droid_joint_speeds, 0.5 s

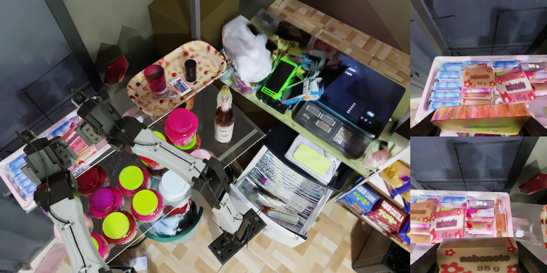R joints 21 112 117 -42 10 7, 522 -23 394, 80 12 -59, 15 -99 0, 82. L joints -10 100 104 -41 -11 -8, 497 138 403, 80 5 -60, 6 -100 0, 84. Camera -69 16 1231, 35 -29 -89, -64 -77 0

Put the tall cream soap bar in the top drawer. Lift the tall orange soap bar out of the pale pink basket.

[0.00, 0.00, 0.00, 0.01, 0.00, 0.00, 0.55, 0.00, 0.01, 0.01, -0.02, 0.00, 0.00, 0.53]
